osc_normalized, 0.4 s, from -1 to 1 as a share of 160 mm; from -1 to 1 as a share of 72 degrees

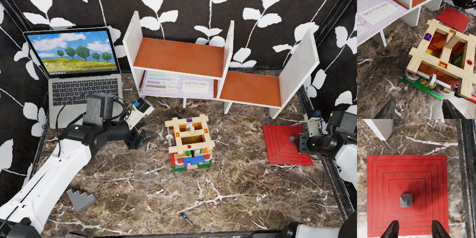R 321 -423 89, 46 -7 -88, -9 -100 4, 41. L 338 116 193, 32 -74 -60, -85 -50 16, 58. Camera 22 40 818, 49 -2 -87, -3 -100 1

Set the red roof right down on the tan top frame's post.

[-0.002, 0.000, 0.004, -0.001, 0.000, -0.001, 0.13, 0.000, 0.000, 0.000, 0.000, 0.000, 0.000, -0.22]
